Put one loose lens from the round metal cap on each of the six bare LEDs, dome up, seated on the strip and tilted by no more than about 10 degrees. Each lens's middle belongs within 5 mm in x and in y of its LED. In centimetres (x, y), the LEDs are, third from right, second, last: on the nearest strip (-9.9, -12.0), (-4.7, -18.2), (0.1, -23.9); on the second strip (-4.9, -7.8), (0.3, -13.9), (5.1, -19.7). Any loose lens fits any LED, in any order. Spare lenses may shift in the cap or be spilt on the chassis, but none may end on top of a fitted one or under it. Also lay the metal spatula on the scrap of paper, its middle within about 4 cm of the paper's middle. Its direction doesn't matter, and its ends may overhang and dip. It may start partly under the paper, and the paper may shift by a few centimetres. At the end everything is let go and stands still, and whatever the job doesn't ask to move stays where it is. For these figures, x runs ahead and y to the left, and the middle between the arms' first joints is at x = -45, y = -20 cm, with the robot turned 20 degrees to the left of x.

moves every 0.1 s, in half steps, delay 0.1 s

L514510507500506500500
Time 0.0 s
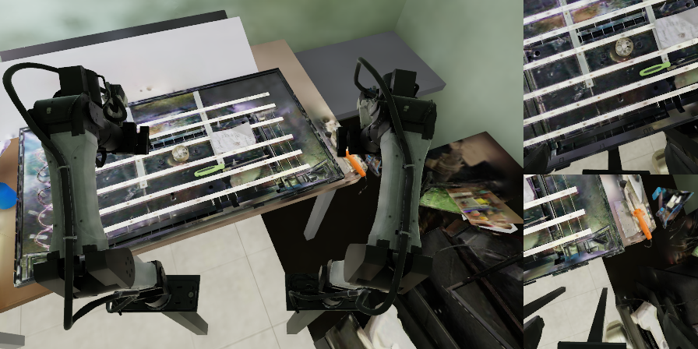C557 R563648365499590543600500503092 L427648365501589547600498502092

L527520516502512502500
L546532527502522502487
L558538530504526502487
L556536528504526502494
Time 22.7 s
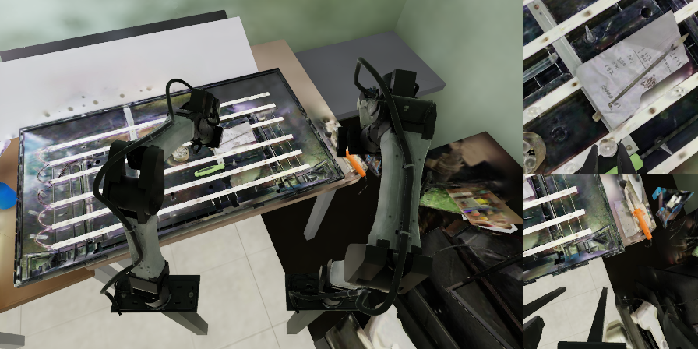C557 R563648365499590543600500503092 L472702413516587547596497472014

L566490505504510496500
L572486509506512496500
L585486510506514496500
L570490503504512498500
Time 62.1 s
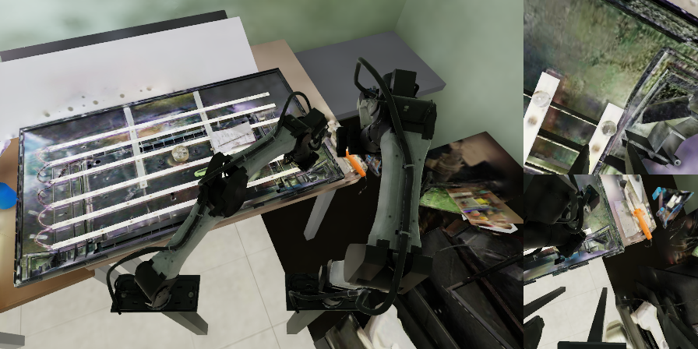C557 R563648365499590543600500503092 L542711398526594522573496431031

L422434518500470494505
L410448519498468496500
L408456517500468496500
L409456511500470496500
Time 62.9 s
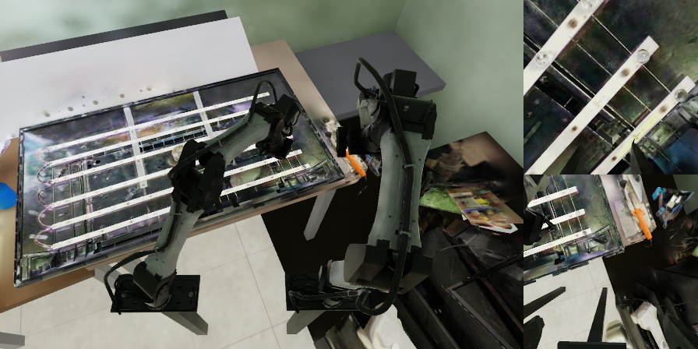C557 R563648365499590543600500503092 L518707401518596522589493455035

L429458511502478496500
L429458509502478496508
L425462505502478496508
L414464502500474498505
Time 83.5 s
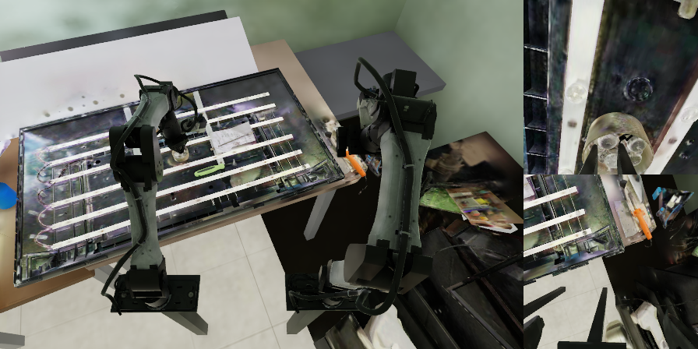C557 R563648365499590543600500503092 L438715412506600501554497416014

hold
L500500500500500500506
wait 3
L500492502502500500500
L500484502504500500500
L500472504508500501500
L500462506510500501500
L500448506512500501500
L499434508516500501500
L509414509518496497500
L522396508518492495500
L550404508521490493500
L578422508521488489500
L590442501517490489500
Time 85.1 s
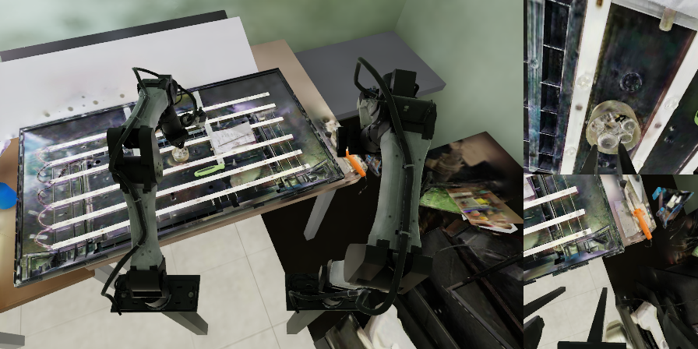C557 R563648365499590543600500503092 L442707413507600506558501418014

L595458493513488487500
L593470485509486487500
L593470485509486487500
L565468487507488488500
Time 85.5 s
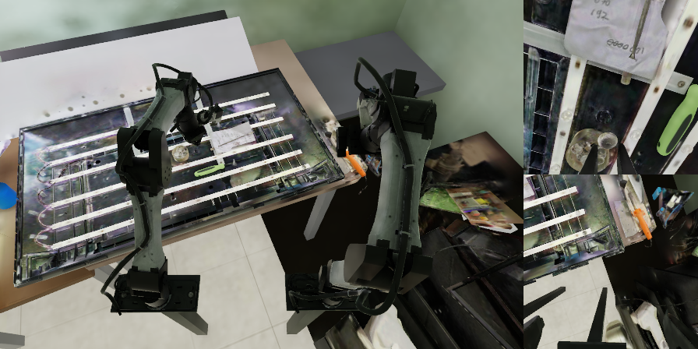C557 R563648365499590543600500503092 L457706413510599510561502421014

L565466487507488488500
L573466487509488489500
L585466488511486489500
L569466485509490491500
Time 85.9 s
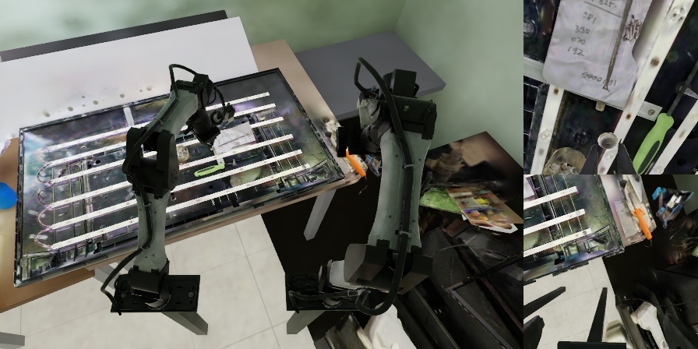C557 R563648365499590543600500503092 L468706412512599512565501424014

L567466485509490489500
L571466487509488489500
L581466488509486487500
L563466487509490489500
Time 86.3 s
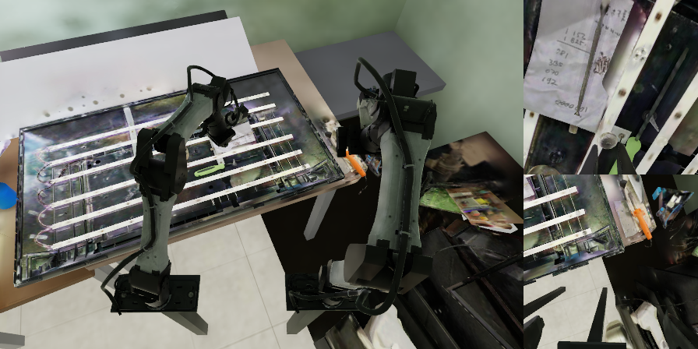C557 R563648365499590543600500503092 L479706411514598514569501427014

L567468489509490489500
L571468489509488489500
L583470492509486489500
L565470493509490491500
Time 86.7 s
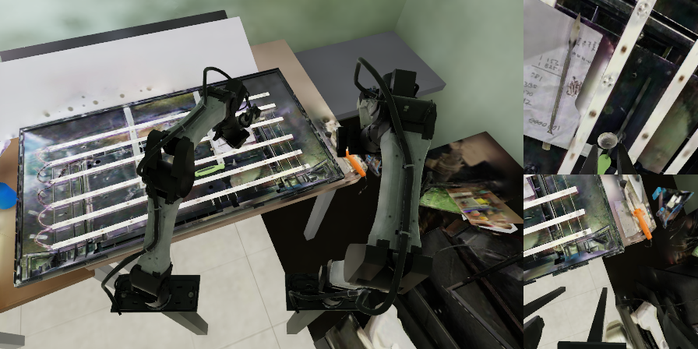C557 R563648365499590543600500503092 L491705409517597517572499430014

L568472499509490491500
L570480501509488491500
L580484504509486491500
L562496499504490494500
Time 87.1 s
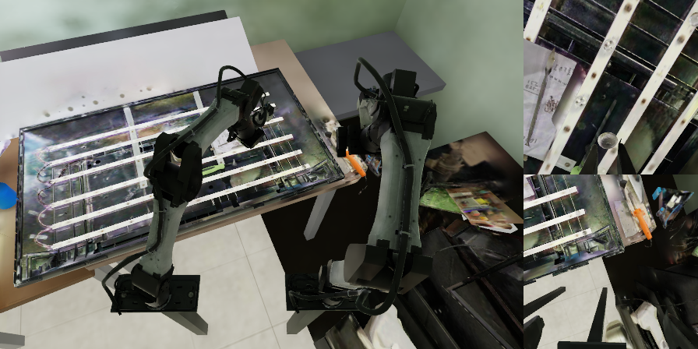C557 R563648365499590543600500503092 L502701408521595522575499433014

L564504497504488494500
L568504501505486492500
L570502503507486492500
L562520499500490496500
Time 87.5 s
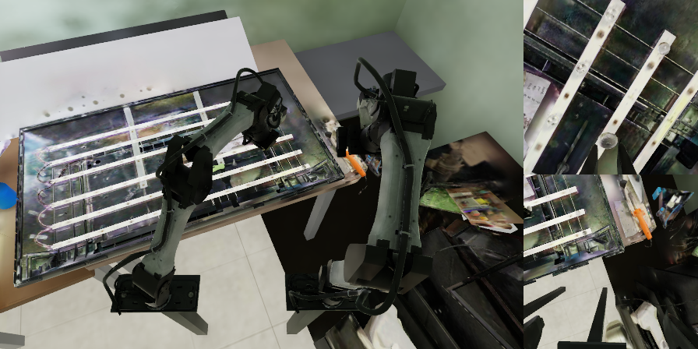C557 R563648365499590543600500503092 L514702407523595523578497437014

L546538497496492502500
L522534500496492502500
L506538498496494506500
L500532498496496506500
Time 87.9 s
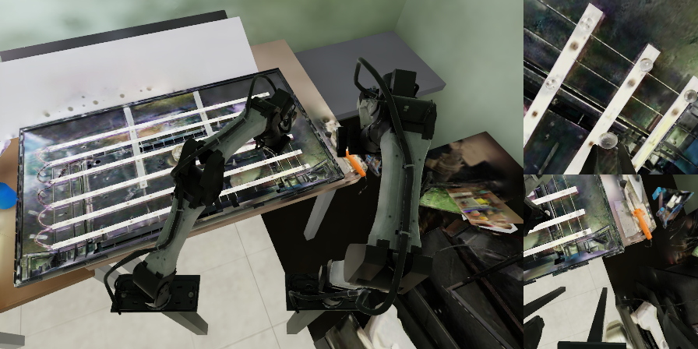C557 R563648365499590543600500503092 L519708407522595521580496440014

L500534498496498506500
L502528496
L502522496
L502516498500500504500
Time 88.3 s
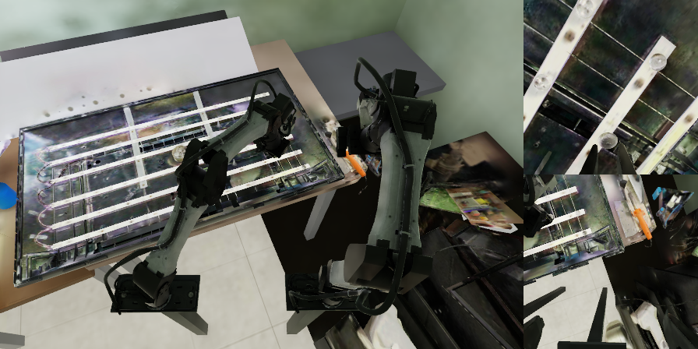C557 R563648365499590543600500503092 L519713406519596519580496440014

L502520496498502504500
L500526496
L502524494498502504500
L502520496498502504500
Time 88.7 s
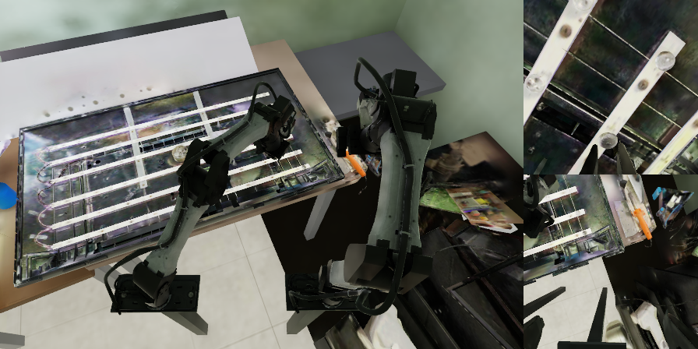C557 R563648365499590543600500503092 L518716406518597518580496441014

L502518496
L502514496
L502506496
L502502498
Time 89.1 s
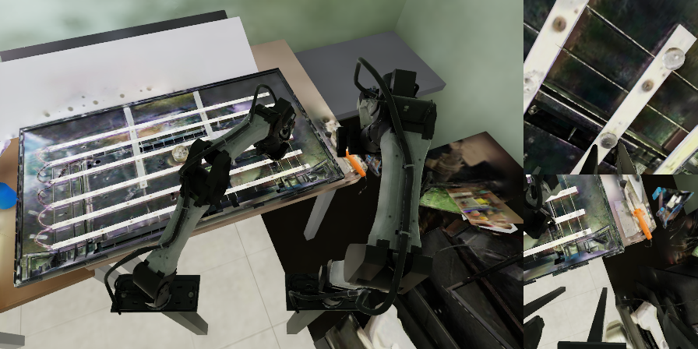C557 R563648365499590543600500503092 L518718406517597516580496441014

L502502496
L502502496
L502502496
hold
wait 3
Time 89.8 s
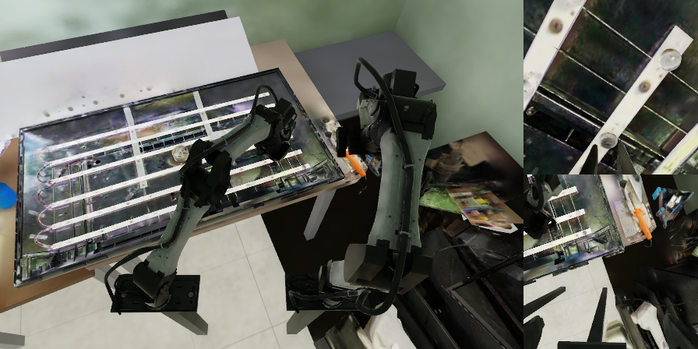C557 R563648365499590543600500503092 L519718406517597517580496440014

hold
hold
hold
L500498500500500500514
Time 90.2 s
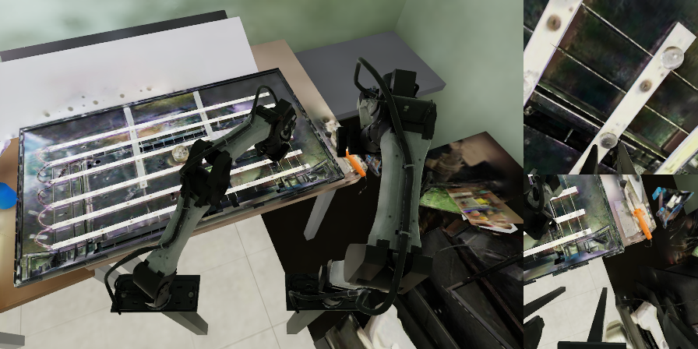C557 R563648365499590543600500503092 L519718406517597517580496440014

L500498500500500500514
L500496500500500500509
hold
hold
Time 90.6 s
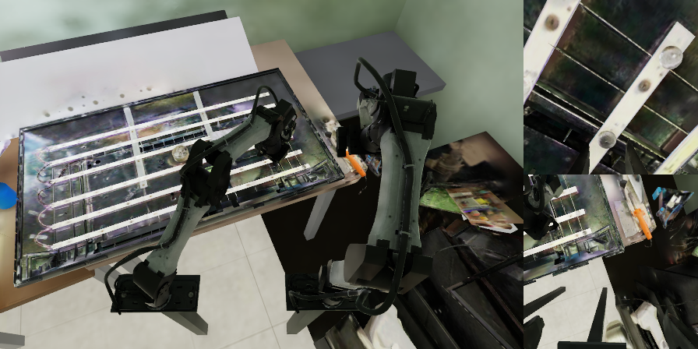C557 R563648365499590543600500503092 L519718406517597517580496440027

L498496502
L500488502
L502478504502500498500
L504472506504500496500
L507464511508500495500
L507462511508500495500
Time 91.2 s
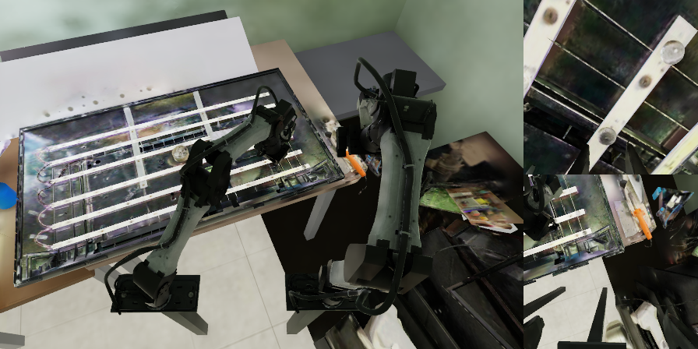C557 R563648365499590543600500503092 L518718405516597516580497440027

L505458510509500493500
L507458511509500493500
L507458511509500493500
L505458510509500493500
L505458510509500493500
L505460508508500495500
L504466506506500494500
L502480504
L500494502
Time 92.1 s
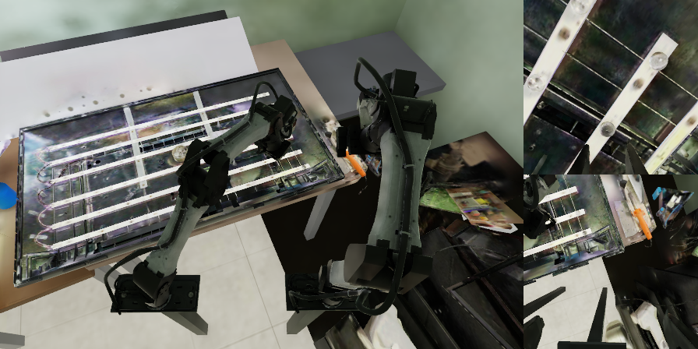C557 R563648365499590543600500503092 L519713406519596520580497440027

L498506498
L498508498
L498508498
L500506498
L500506498
L500506500
L498506500
L500506500
L500506500
L500506500
L500504500
L500504500
L500504500
L500504500
L500504500
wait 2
L502496500
L502488502502500498500
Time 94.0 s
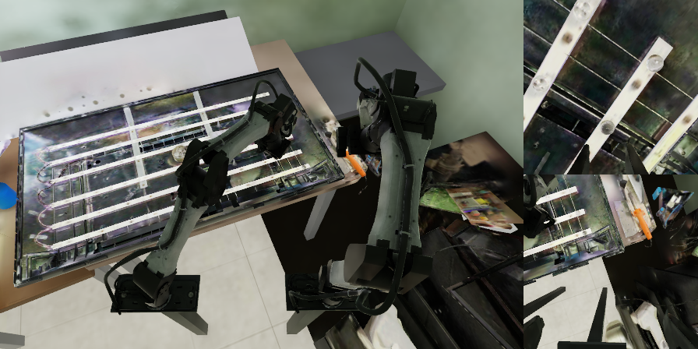C557 R563648365499590543600500503092 L519713406519596519580497440027

L504474506506500496500
L505464508508500495500
L507450509511500493500
L507438511513500491500
L483428513511486491509
L459418515511472491509
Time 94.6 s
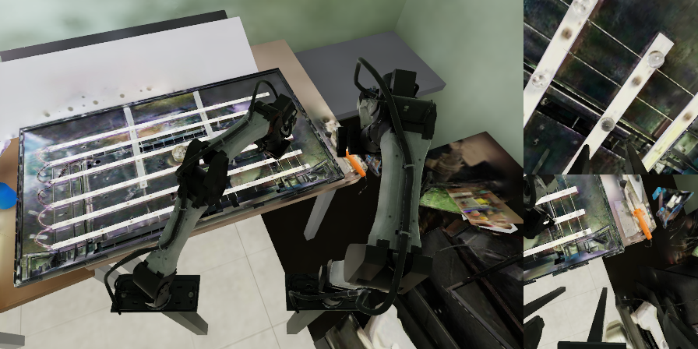C557 R563648365499590543600500503092 L519712406519596520580497440031

L435426513509462491505
L410444517506456494500
L408464517504458496500
L411474513502460496500
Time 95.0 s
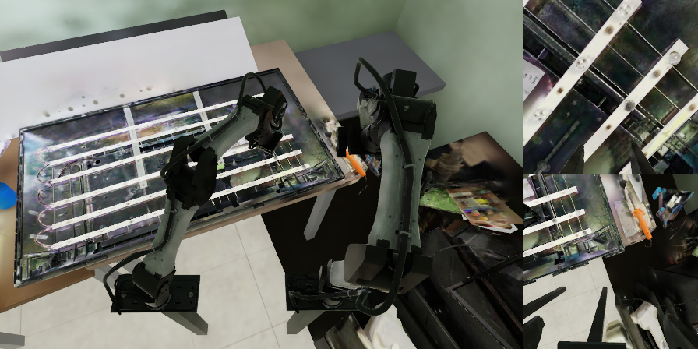C557 R563648365499590543600500503092 L508705408517596524589496455035

L413476510502460496500
L419470510504462496500
L415466512506460496510
L413466512506458496510
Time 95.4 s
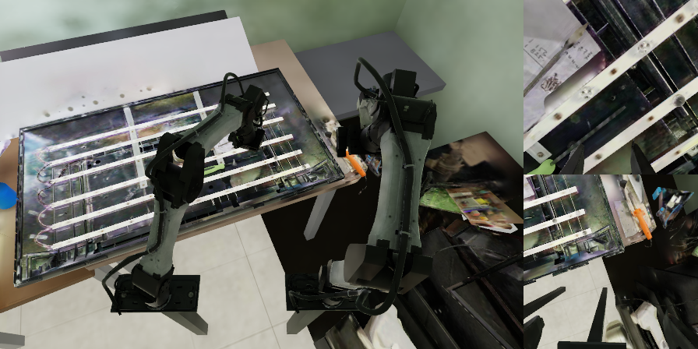C557 R563648365499590543600500503092 L495706409512596525596496472040

L417468510506462496505
L415470512506460496500
L413472512504460496500
L417474510504462496500
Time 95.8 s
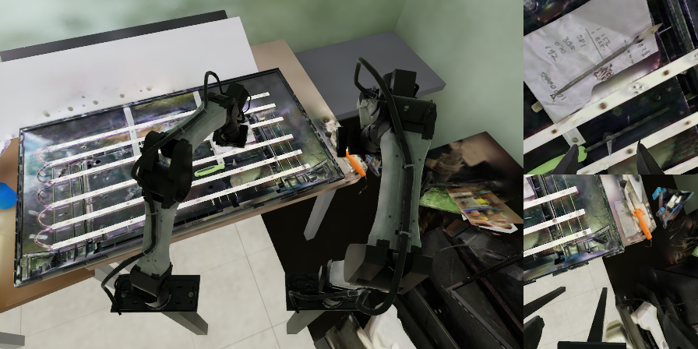C557 R563648365499590543600500503092 L481705411507596526599495490045

L413474510504460496500
L411474506504460498500
L417472506504462498500
L415474506504462498509
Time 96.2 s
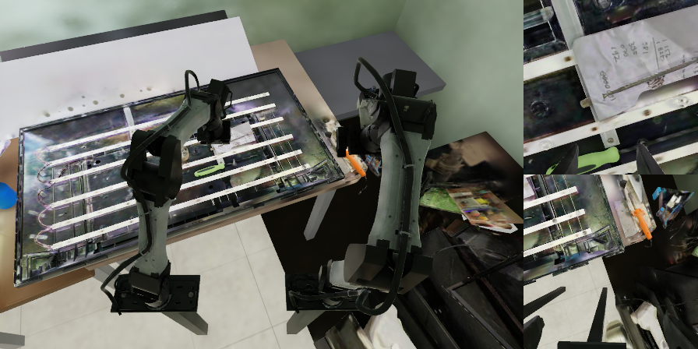C557 R563648365499590543600500503092 L468705413503597526599495509045

L412474504504460498509
L416476502504462500500
L412478500502460500500
L416478500502460500500
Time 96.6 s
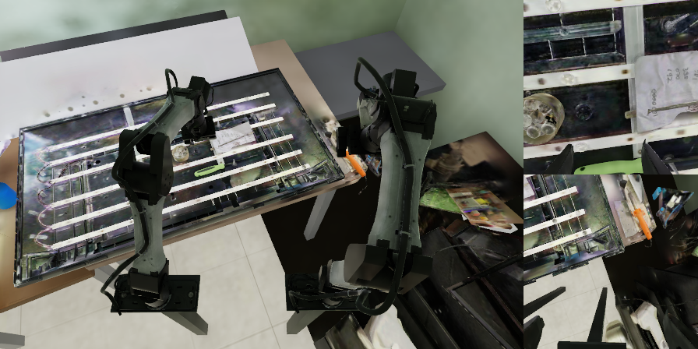C557 R563648365499590543600500503092 L455705414498597525596495527053

L422478502504462500500
L448478504506472500500
L464488503504480500500
L474500502500486500500
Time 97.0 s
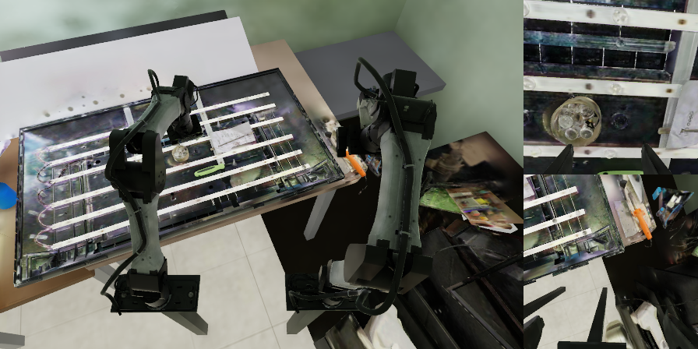C557 R563648365499590543600500503092 L445705414495597523591495540053

L472506502498486502500
L472512502496486502500
L480512505498488502500
L486516505498492502500
